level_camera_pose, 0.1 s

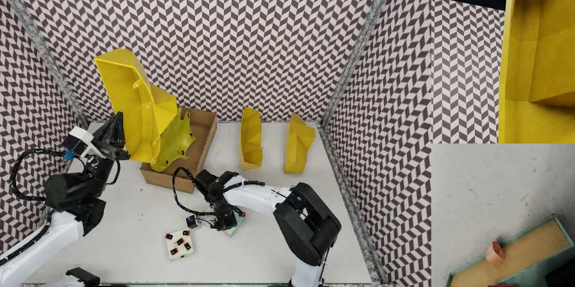R 19 820 336, -1 100 1, -27 -1 96, 13. L -227 400 417, 38 -64 67, 90 9 -43, 3. Camera 870, 0 77 64, 100 0 0
R505705334499600501473499596013 L443600354538436567590509457003

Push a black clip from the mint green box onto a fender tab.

R503694335490599511472487595000 L443600354538436567590509457000
